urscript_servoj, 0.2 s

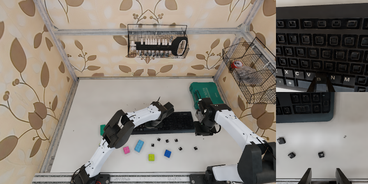R joints 6 80 57 -67 0 7, 220 -284 103, -1 1 -100, -1 -100 -1, 36. L joints -52 133 107 -64 -16 -54, 310 -16 31, 20 17 -96, 5 -99 -16, 14. Camera -123 52 905, 63 1 -78, 0 -100 -1
servoj([0.1042, 1.3906, 0.9895, -1.1727, 0.0063, 0.1147]) # right
rq_move(158) # right
servoj([-0.9020, 2.3183, 1.8614, -1.1177, -0.2739, -0.9375]) # left
rq_move(216) # left

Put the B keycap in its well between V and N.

rq_move(157) # right
servoj([-0.9116, 2.3213, 1.8622, -1.1157, -0.2739, -0.9523]) # left
rq_move(234) # left
